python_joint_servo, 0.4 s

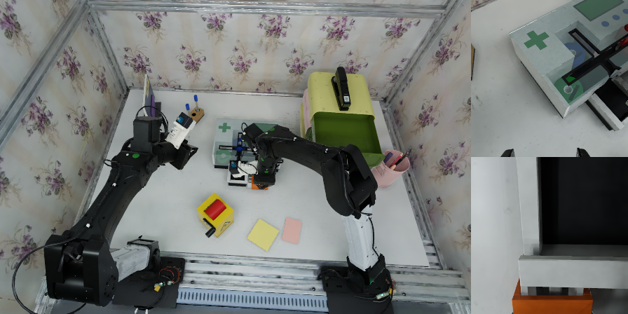R joints 41 124 94 -60 -3 -47, 300 -24 30, -3 5 -100, 100 -2 -3, 34. L joints -5 66 49 -25 24 20, 323 208 192, 64 -46 -61, -59 -81 0, 40. Camera -157 49 885, 54 2 -84, 5 -100 1
right.servo_j([0.722, 2.159, 1.648, -1.053, -0.060, -0.826])
right.gripper.move(0.034)
left.servo_j([-0.082, 1.148, 0.851, -0.439, 0.417, 0.352])
left.gripper.move(0.040)

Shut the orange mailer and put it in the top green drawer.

right.servo_j([0.737, 2.164, 1.682, -1.036, -0.072, -0.801])
right.gripper.move(0.000)
